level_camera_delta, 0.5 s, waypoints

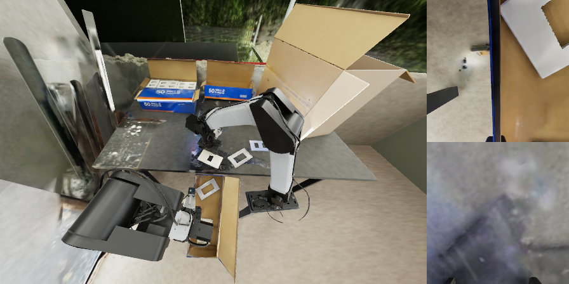R 8 544 352, 12 98 16, 88 -3 -48, 53. L -82 683 88, 1 91 42, 100 2 -6, 4. Camera 559, 3 80 60, 100 -4 0

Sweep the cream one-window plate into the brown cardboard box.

R472496407499455504499 L500500500500500500496
